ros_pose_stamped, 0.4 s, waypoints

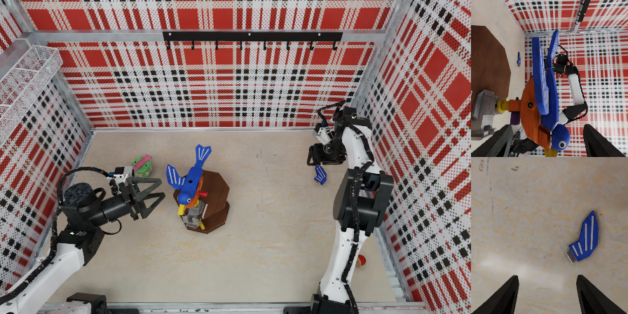R 472 -362 123, 25 24 -94, 20 -96 -19, 60. L 278 138 251, 50 -87 -5, -2 -7 100, 68. Camera -124 -61 876, 64 -1 -77, -1 -100 1
right_pose: {position: {x: 0.4716, y: -0.3619, z: 0.1228}, orientation: {x: -0.981, y: -0.084, z: -0.139, w: 0.108}}
right_gripper: {position: 0.0600}
left_pose: {position: {x: 0.2782, y: 0.1384, z: 0.2511}, orientation: {x: 0.704, y: 0.170, z: 0.193, w: 0.662}}
left_gripper: {position: 0.0676}

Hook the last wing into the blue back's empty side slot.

right_pose: {position: {x: 0.5031, y: -0.4199, z: 0.0601}, orientation: {x: -0.988, y: -0.073, z: -0.133, w: 0.010}}
right_gripper: {position: 0.0604}
left_pose: {position: {x: 0.2785, y: 0.1384, z: 0.2510}, orientation: {x: 0.704, y: 0.170, z: 0.194, w: 0.661}}
left_gripper: {position: 0.0678}
